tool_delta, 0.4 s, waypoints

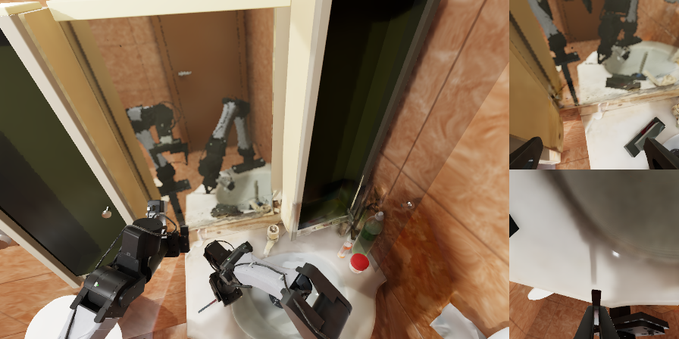R -125 835 243, -34 93 -10, 56 11 -82, 5. L -246 578 342, -3 54 84, 100 1 3, 92. Camera 895, -1 71 71, 100 1 0

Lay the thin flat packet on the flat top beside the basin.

R492493534501495496495 L500500500
